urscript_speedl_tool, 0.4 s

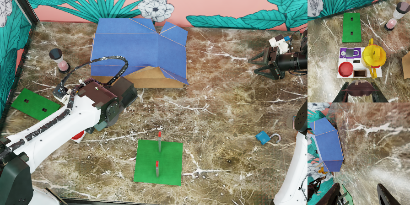R 336 794 501, -75 61 26, 58 79 -21, 56. L -235 729 305, -58 73 35, 48 -4 88, 35. Camera 873, -2 91 42, 100 2 0

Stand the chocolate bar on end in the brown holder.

speedl(in_tool([0.000, 0.000, 0.000, 0.00, 0.00, 0.00]), a=5) # right
rq_move(107) # right
speedl(in_tool([0.000, -0.003, 0.000, 0.01, 0.00, 0.00]), a=5) # left
rq_move(202) # left
